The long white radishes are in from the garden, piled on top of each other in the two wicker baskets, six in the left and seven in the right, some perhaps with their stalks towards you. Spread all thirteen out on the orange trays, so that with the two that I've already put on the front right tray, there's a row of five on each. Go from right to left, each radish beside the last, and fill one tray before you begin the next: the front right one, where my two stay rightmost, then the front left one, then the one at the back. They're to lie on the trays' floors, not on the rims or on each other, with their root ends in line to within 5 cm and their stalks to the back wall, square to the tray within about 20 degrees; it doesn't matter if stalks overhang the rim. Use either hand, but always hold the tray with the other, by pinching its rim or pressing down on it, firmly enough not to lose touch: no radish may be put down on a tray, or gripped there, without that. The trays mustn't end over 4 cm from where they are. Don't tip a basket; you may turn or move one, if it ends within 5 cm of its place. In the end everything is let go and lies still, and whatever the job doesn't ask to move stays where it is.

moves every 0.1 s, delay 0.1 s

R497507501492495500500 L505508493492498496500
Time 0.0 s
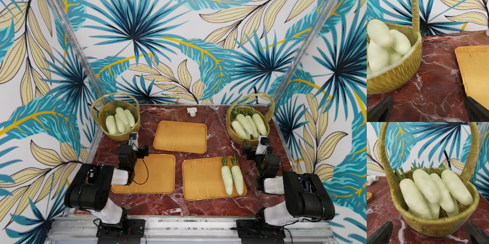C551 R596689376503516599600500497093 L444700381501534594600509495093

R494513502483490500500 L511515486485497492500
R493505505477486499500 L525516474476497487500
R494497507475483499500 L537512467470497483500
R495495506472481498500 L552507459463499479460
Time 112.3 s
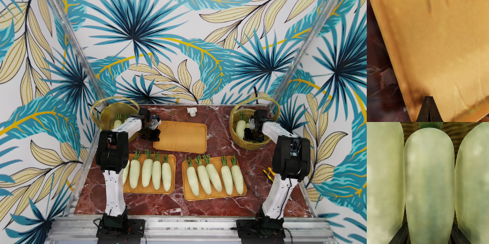C551 R602714396505595531599499488049 L470717393540590515588466467000

L493525484492499504500
L493525484492499504500
L493525484492499504500
R500499500500500500479 L493525484492499504500
R500499500500500500479 L493525484492499504500
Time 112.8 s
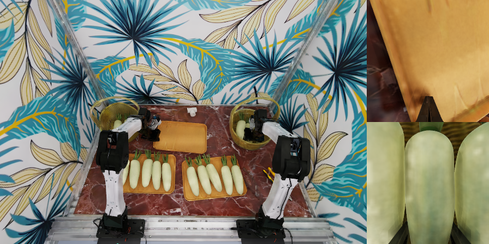C551 R602713396505595531599498488047 L470717393540590515588466467000

R500499500500500500484 L493525484492499504500
R500499500500500501484 L493525484492499504500
R500499500500500501484 L493525484492499504500
R500491501502500500490 L493525484492499504500
R500482501505500499490 L493525484492499504500
R501468502509503499490 L493525484492499504500
R503453503513505499490 L493525484492499504500
R504439503518511499490 L493525484492499504500
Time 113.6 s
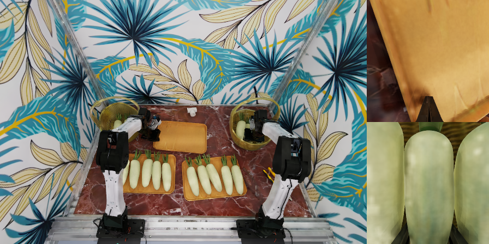C551 R602713395505595531599498488045 L470717393540590515588466467000

R506427507524517498490 L493525484492499504500
R503425504523517498490 L493525484492499504500
R499435497518516498490 L493525484492499504500
R488453485507509500490 L493525484492499504500
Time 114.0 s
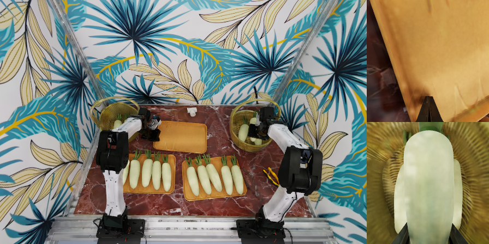C551 R603695393511588546597501475045 L470717393540590515588466467000

R481463474499504502490 L493525484492499504500
R476468463497502502490 L493525484492499504500
R473467458 L493525484492499504500
R469470449503503500490 L493525484492499504500
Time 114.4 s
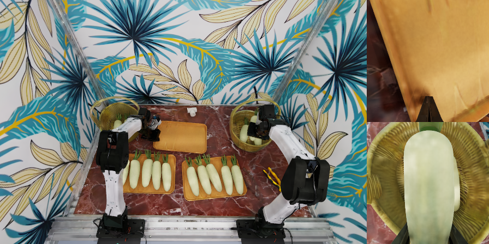C551 R597685386511588546596503472045 L470717393540590515588466467000

R468480440504504499490 L493525484492499504500
R470489435504506499490 L493525484492499504500
R471490438504508498490 L493525484492499504500
R468492445506509499490 L493525484492499504500
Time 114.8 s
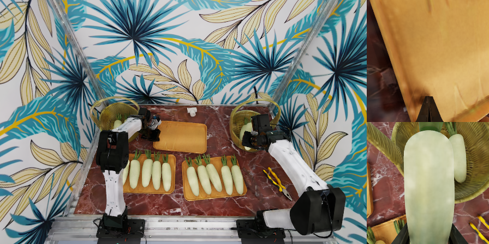C551 R586680370510587549596504474045 L470717393540590515588466467000

R464495450507510499490 L493525484492499504500
R453507461505508500490 L493525484492499504500
R445515472504505500490 L493525484492499504500
R442523489501501499490 L493525484492499504500
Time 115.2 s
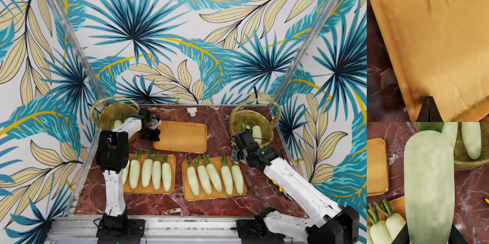C551 R566680352508585552597505477045 L470717393540590515588466467000

R442528502498498498490 L493525484492499504500
R448524523495495498490 L493525484492499504500
R449515540494492500490 L493525484492499504500
R451505560493492503490 L493525484492499504500
